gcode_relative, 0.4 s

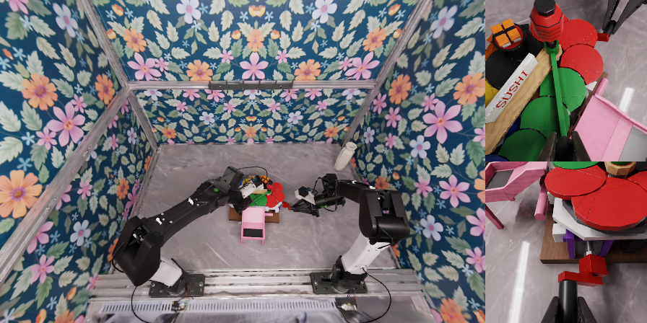R 280 -181 68, 0 83 -55, 99 -8 -11, 16. L 276 27 156, 29 -57 -77, -90 -45 0, 14. Camera -119 62 883, 64 -1 -77, -1 -100 0

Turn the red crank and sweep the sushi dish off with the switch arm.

T1 G91 G1 X9.3 Y-0.6 Z-41.6 A-0.1 B1.9 C0.3 S8.6
T2 G91 G1 X0.0 Y0.0 Z0.0 A0.0 B0.0 C0.0 S7.3
